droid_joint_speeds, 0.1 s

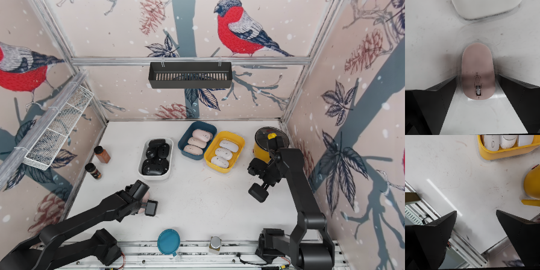R joints -57 70 65 -78 -8 -52, 206 -292 168, 11 13 -98, 76 -65 0, 76. L joints 16 62 22 -32 -16 -23, 188 233 23, 41 5 -91, -13 -98 -11, 74. Camera -135 -55 878, 65 0 -76, -1 -100 0

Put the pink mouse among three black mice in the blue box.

[0.00, 0.00, 0.00, 0.00, 0.00, 0.00, 0.11, 0.01, -0.07, 0.03, -0.10, -0.01, -0.03, 0.48]
